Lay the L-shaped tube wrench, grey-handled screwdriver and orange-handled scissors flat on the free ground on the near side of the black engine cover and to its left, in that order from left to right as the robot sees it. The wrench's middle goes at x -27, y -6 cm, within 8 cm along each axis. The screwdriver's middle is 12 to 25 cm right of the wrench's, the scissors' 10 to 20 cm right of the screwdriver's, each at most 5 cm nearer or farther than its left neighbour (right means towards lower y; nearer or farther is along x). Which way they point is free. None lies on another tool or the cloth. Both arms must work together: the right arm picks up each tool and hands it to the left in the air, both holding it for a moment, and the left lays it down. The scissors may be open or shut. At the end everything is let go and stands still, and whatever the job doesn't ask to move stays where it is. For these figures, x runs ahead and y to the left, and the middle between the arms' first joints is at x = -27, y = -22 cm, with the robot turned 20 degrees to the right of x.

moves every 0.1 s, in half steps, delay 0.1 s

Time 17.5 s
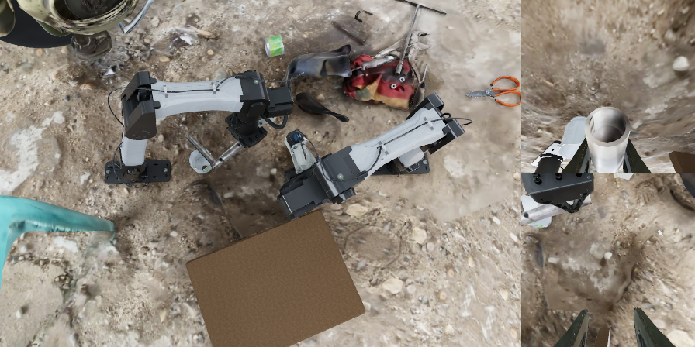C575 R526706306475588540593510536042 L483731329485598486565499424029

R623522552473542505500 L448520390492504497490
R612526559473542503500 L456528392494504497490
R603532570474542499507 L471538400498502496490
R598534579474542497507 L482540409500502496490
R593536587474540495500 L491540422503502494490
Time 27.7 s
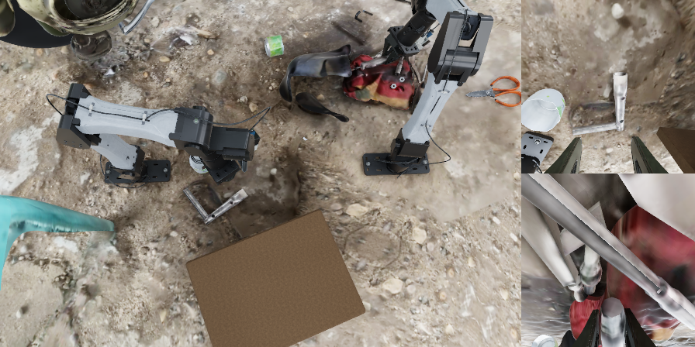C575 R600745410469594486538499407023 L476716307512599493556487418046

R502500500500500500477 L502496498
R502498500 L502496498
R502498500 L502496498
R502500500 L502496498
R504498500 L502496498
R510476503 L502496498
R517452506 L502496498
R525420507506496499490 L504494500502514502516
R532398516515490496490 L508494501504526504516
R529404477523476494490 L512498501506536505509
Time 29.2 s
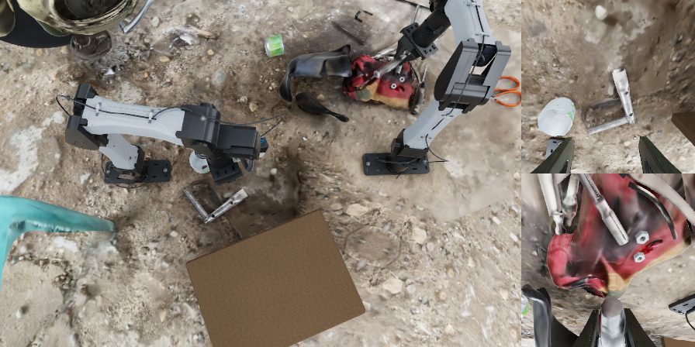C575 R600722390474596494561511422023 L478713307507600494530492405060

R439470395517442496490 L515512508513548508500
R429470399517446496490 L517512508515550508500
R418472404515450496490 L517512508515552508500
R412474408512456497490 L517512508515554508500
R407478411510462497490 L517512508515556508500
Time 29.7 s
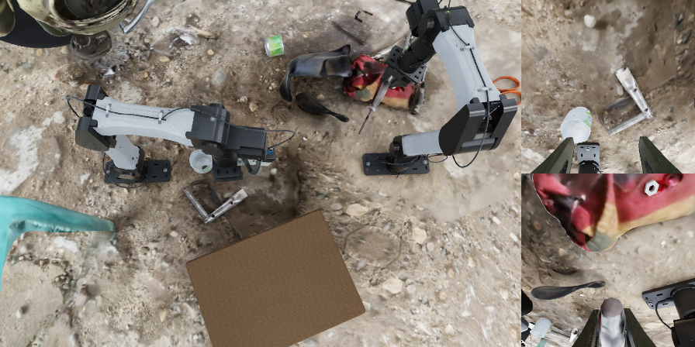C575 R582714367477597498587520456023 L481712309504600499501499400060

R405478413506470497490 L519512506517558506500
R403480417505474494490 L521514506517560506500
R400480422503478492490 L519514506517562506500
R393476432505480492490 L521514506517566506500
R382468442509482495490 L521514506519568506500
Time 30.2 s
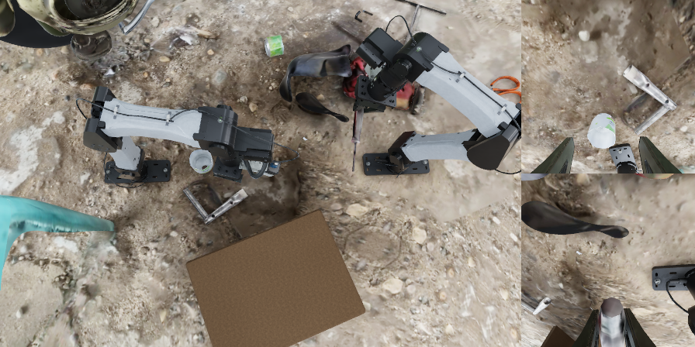C575 R560710346479598494597520488023 L484712311505600506467507406060

R371476449507484495490 L524516505519570506500
R364488455505486492490 L526518505519572506500
R360518470501488488490 L530520505517572506500
R357542482500490486490 L534518506518574504500
R367564497496494485490 L536522506517576506500
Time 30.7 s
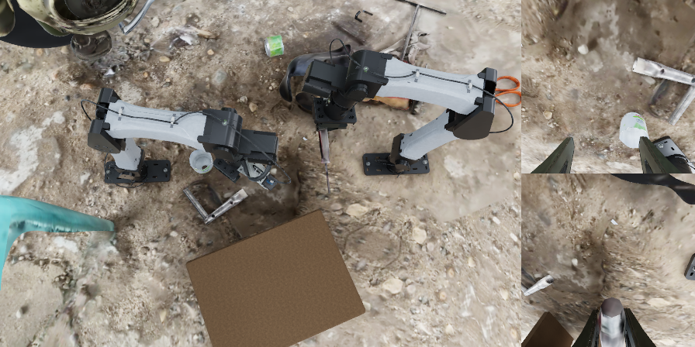C575 R533712334487599490599514505023 L488713313508599512431514429060

R377574504494496485490 L537524508517576508500
R394572508493498487490 L543532511519572514500
R400570509491500489490 L547540513520570520500
R415562509491500491490 L553552516521564529500
R420560511491500493490 L554560522522558537500
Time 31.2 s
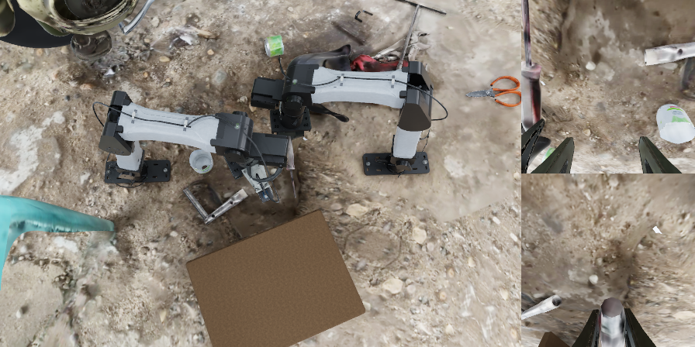C575 R513729335499599485600502507023 L497717314507598518405512470060

R434552511493502493490 L549572530524550537500
R442546514494502495490 L547578531523544531500
R458530511 L527582531518532522500
R473516509 L511582529511520513500
R479506508 L499578528507510511500
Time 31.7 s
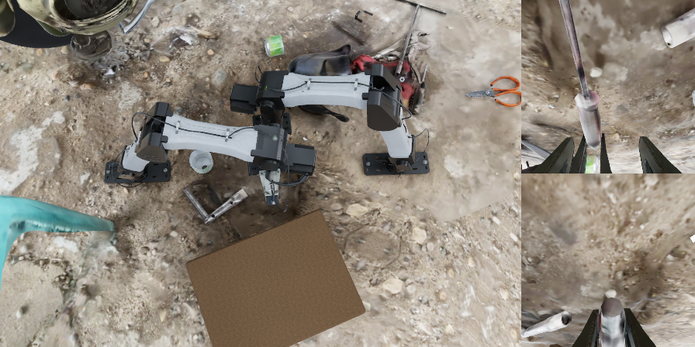C575 R507736335503598482600498507023 L505728318501596527400503491060

R479504508 L483578524504504515500
R481506508 L484556516505502511500
R483508508 L485542508503502510500
R483508508 L485530504503502510500
R483508508 L487526505503500508500
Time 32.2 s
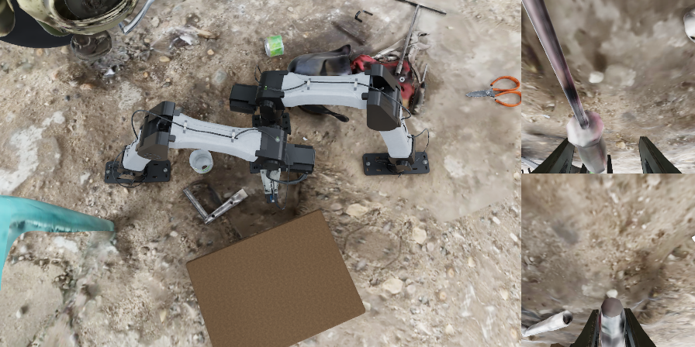C575 R506735335503598482600499507024 L504734321499596528400501493060

R483508508 L489526505503500508500
R483508508 L489526505501500508500
R487508507 L490526503501500508500
R493506505 L488526503501500508500
R495502506 L490526503501500508500
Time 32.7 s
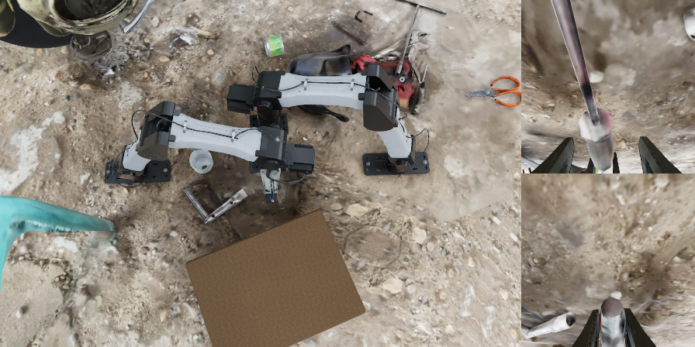C575 R504737336502598482600499507024 L504734321499596528400501493060

R497498506 L490526503501500508500
R500498504 L490526503501500508500
R502500504 L490526503501500508500
L490526503501500508500
R502500504 L490526503501500508500
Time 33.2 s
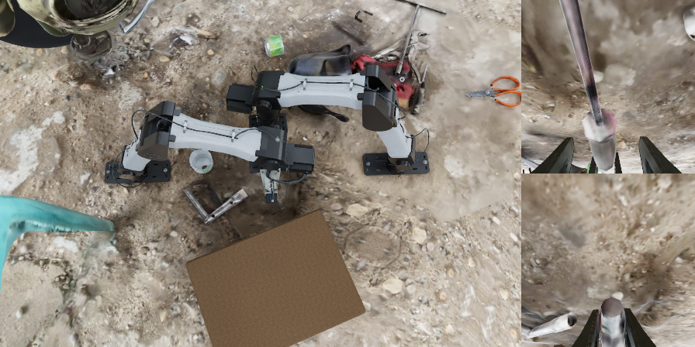C575 R504736336502598482600499507024 L504735321498596528400500494060

L492520503501500506500
L496516502
L498510500
L500506500
L498506500
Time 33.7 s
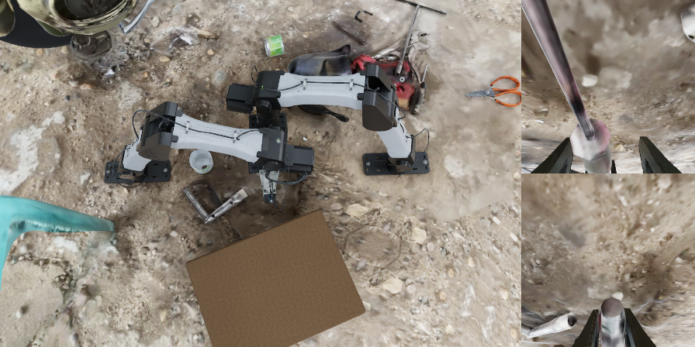C575 R504736336502598482600499506024 L503737321496596529400498494060

L498506500
L500506500
L500504500
L500504500
L508510501
L516516500
L516514500502498500460
L516504500500498498460
L516492500501500494460
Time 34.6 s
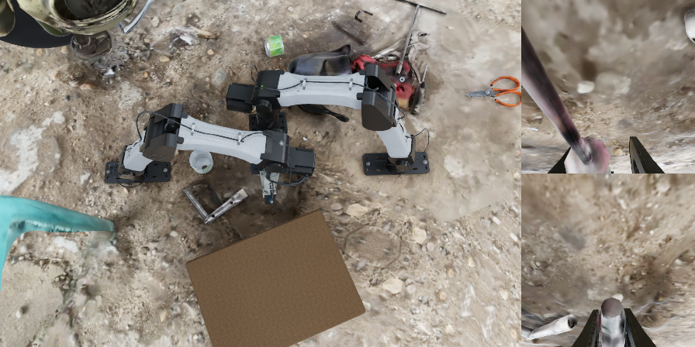C575 R503736336501598482600501508024 L504740321495596529400496496025

R506502501 L508490499500494496476
R506502501 L508490499500494496477
R506502501 L508490499500494496477
R506502501 L508490499500494496490
R506502501 L508490499500494496490
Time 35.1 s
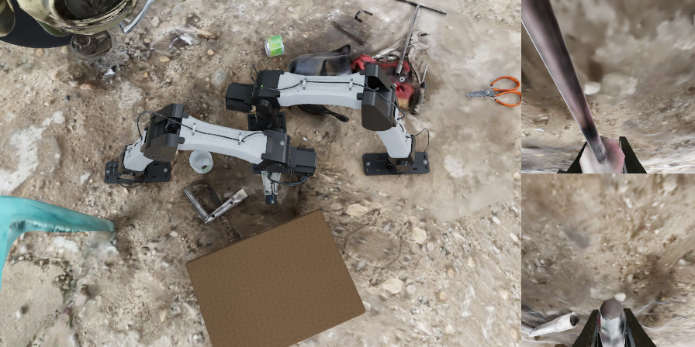C575 R503736336501598482600500506024 L504740321495596529400496495023

R504502500 L508490499
R504502500 L508490499
L506490499
L506490501
L506490501
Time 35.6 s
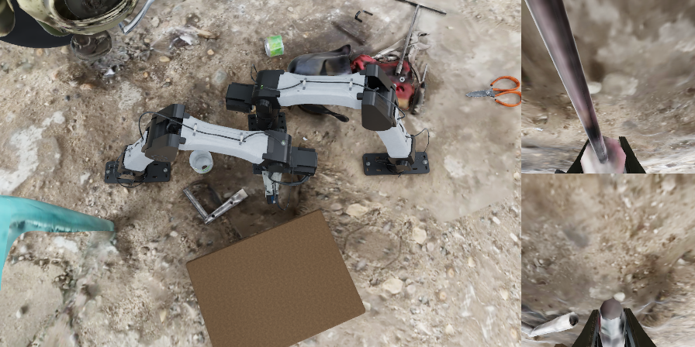C575 R503736336501598482600500507024 L505740321494596528400496494023

L506490499
R502502500498502498521 L506490501
R504502500498502498521 L506490501
R502502500500500500517 L506492501
L504492500
R502502496 L504494500
R502502496 L504494500
R504474502 L504494500
R503446506 L504494500
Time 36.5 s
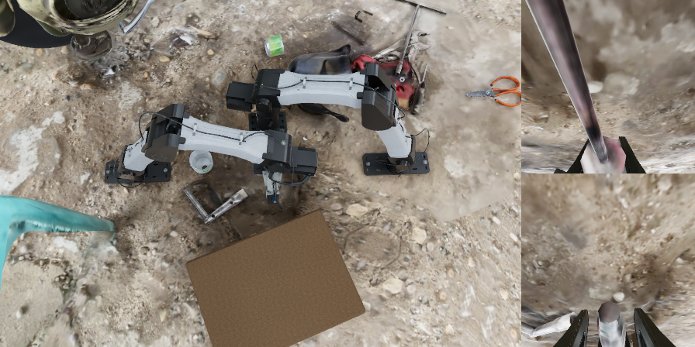C575 R505736336503598481600498505043 L505740321495596528400497493023

R517418508508502505500 L504502500
R531408510517506512500 L502514498
R574410504529514511500 L496524498500498498490
R610410502537520512500 L486536496500496502490
R635432513537528508500 L467538490499488506490
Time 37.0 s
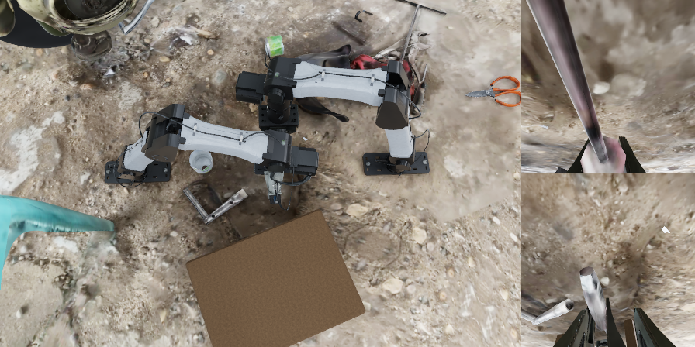C575 R519719337500600490600500496043 L506742321496596529400499491023

R640456522536530506500 L462534484500482504490
R643480538532532504500 L463528472500478502490
R644490548528532501500 L468520462498476500490
R642496558524532501500 L475514453498478498490
R644500560522530500500 L475516453498478500490
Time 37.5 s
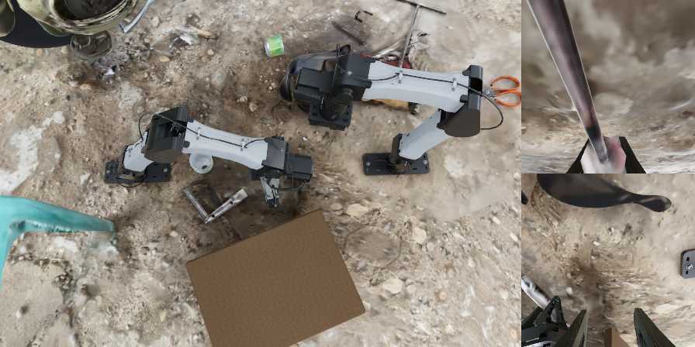C575 R546714342497600504597504476043 L502746318492595529402498479023

R648506561518528498500 L476522459498480500490
R648508559517524496500 L478530463498482502490
R647508557515520496500 L477540473498488504490
R647510555513516493500 L480546482497492506490
R647508551511512491500 L479546488497496508490
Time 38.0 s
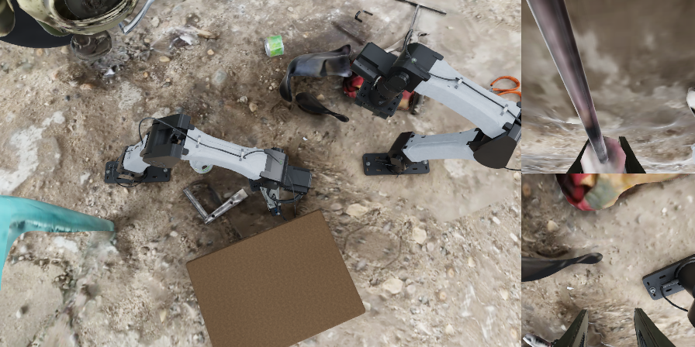C575 R578715354497599513584510447043 L501749314492595530405501469023

R646510544507506489500 L479542488497500508490
R644510540503500490500 L481536488497500508490
R641510538501496492500 L481532488495502508490
R636508539501492494500 L481528488495502506490
R632506539498492496500 L481524488495502506490
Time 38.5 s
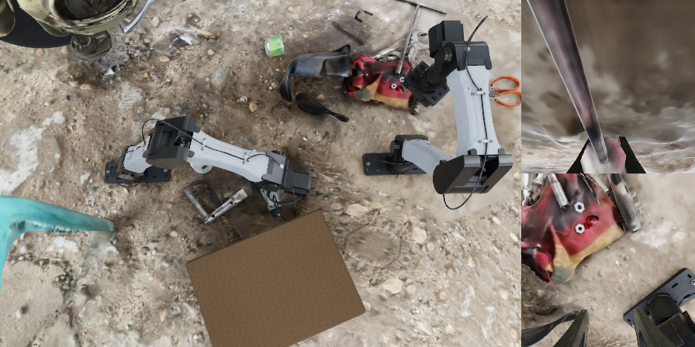C575 R613716364504599516566510425043 L500753314491595529405501468023

R632502543498494496500 L481518490497502508490
R635488551502498496500 L483516488497502506490
R641482552505502494500 L485516488497502506490
R645482554507506495500 L485516488497502506490
R645490550505512494500 L485516488497502506490
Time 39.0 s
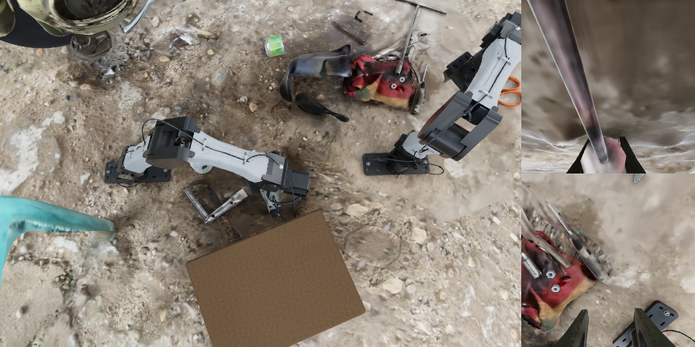C575 R640718371505599512555507417043 L500754314491595529405501468023

R645494550505516494500 L485516488495502506490
R645500550503520494500 L485516488495502506490
R648504549502522496500 L485514490497502506490
R648514547500526496500 L485512490497502506490
R648522545500532496500 L485512492497502506490
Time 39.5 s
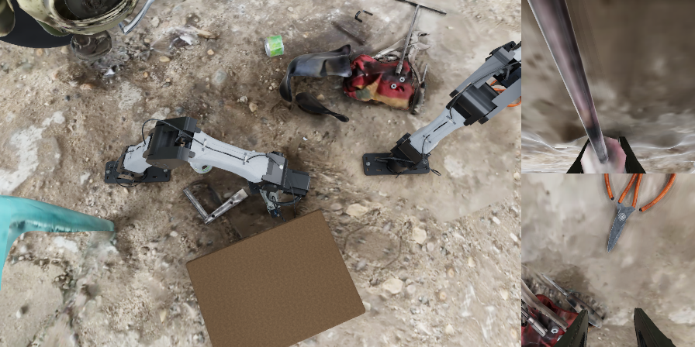C575 R673721381506599510537507407043 L500754313491595529405500468023

R636534541500534498500 L487512492
R629542537500534498500 L487514492
R614544529498532498500 L487514492
R604544524498530498500 L487512492
R584544519498524498500 L487512492
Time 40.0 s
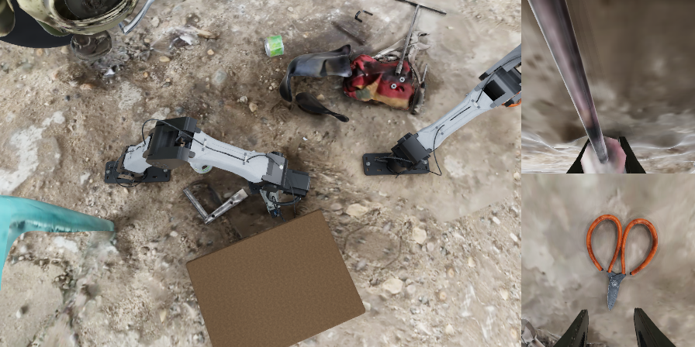C575 R695731387505599508517507402043 L500754313491595529405500468023

R569548516498520498500 L487514492
R541548511496512498500 L489512491
R523548507496506496500 L487512492
R515530506499502494500 L487512492
R504522498 L489512493
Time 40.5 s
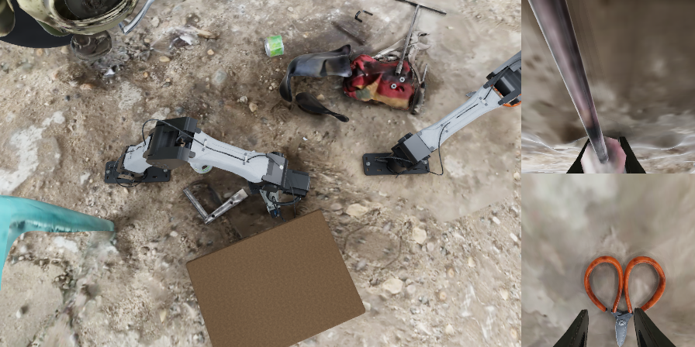C575 R704739389507599509508508401043 L500754313490595529405500468023

R498516496 L487512492
R502512498 L487512492
R500512498 L487512492
R500512498 L487512492
R500512498 L487512492
R500512498 L489510493
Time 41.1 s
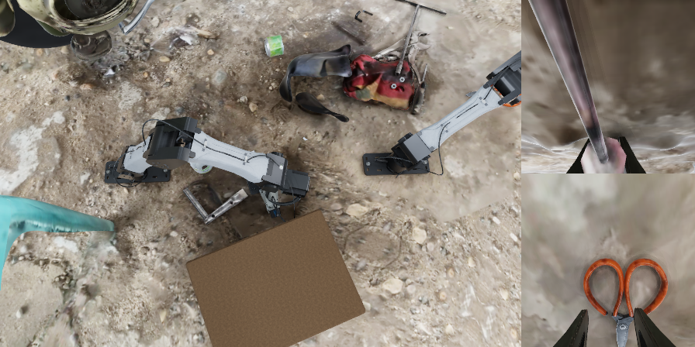C575 R704740389507599509507508401043 L499755313490595529405499468023

R500512498 L491508493
R500512498 L491508493
R500512498 L493508493
R500512498 L493508493
R500512498 L492508495
R500512498 L492506495
R500510498 L492506495
R500508500 L492506495
R500506502 L493506493
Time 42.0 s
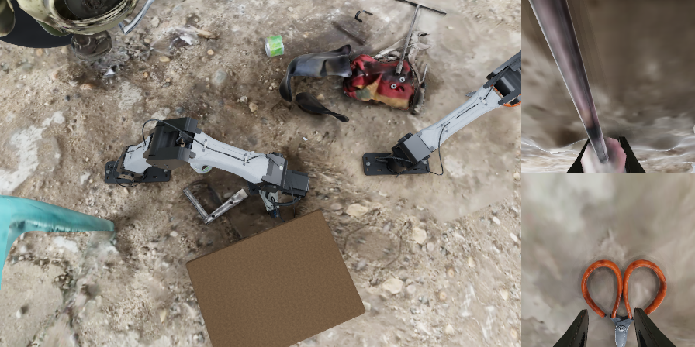C575 R704741389507599507507507400043 L499755313489595528405499468023

R500506502 L493506493
R500506502 L492506495
R498506502 L494506495
R498506502 L492506495
R498506502 L492506495
R500504502 L492506495
R500504502 L492506495
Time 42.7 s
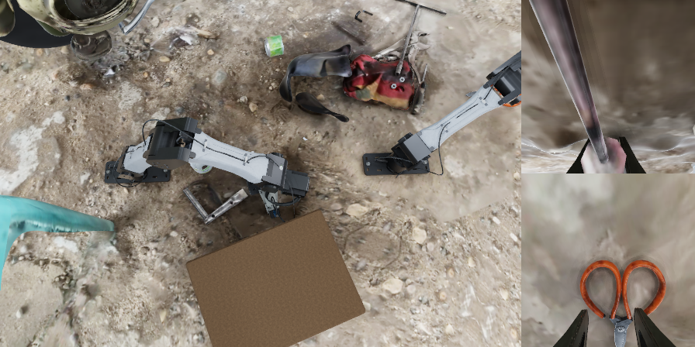C575 R704741389507599507507507400043 L499755313489595528405499468023

R500504504 L492506495
R494506495493496509500 L492498495500502502526
R491510487488494521500 L492492495500502502526
R499530492490494519500 L494492495498500502522
R512546499495496508500 L502492500
R510550501 L507464491
